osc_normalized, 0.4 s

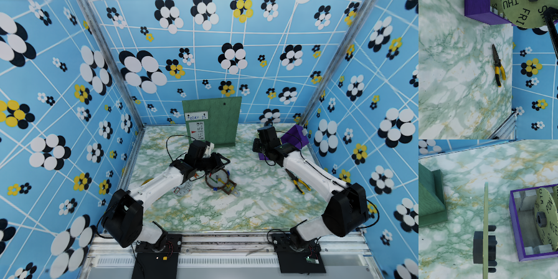R 407 -183 211, 75 -4 -66, -14 -99 -9, 2. L 291 3 207, 30 -82 -49, 0 -51 86, 44. Camera -129 66 893, 64 1 -77, 0 -100 -2

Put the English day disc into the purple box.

[0.048, -0.045, -0.029, -0.046, 0.009, -0.049, 1.00, 0.002, 0.002, 0.000, 0.000, 0.000, 0.000, 0.05]
